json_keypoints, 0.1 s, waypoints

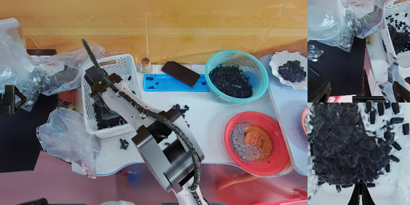R 346 33 58, 19 7 -98, 29 -96 -1, 6. L 273 272 297, 45 0 -89, -2 -100 -1, 93. Camera 40 -101 728, 46 0 -89, -1 -100 0
{"right": {"points": [322.9, 24.1, 175.2, 342.2, 45.4, 58.0, 349.9, 20.3, 57.6]}, "left": {"points": [218.7, 271.7, 403.9, 271.7, 215.3, 296.2, 273.8, 328.5, 297.5]}}

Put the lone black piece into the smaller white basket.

{"right": {"points": [330.1, 27.2, 171.3, 348.8, 47.9, 54.2, 354.7, 28.8, 53.5]}}
